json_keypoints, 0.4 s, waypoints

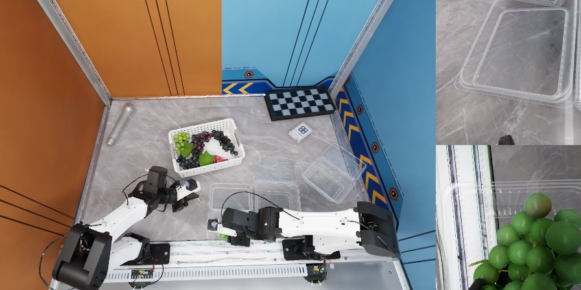R 56 -11 80, 7 43 -90, 99 -10 3, 44. L 194 110 72, 15 -79 -59, -98 -20 2, 0. Camera -107 22 976, 50 0 -86, -3 -100 -1
{"right": {"points": [47.7, -63.3, 187.8, 24.3, -8.1, 79.1, 87.6, -14.7, 80.8]}, "left": {"points": [175.5, 205.2, 143.0, 183.9, 108.4, 72.0, 203.5, 112.4, 71.7]}}

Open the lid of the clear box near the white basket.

{"right": {"points": [49.0, -60.4, 157.3, 28.4, -4.9, 48.9, 86.8, -11.4, 50.4]}}
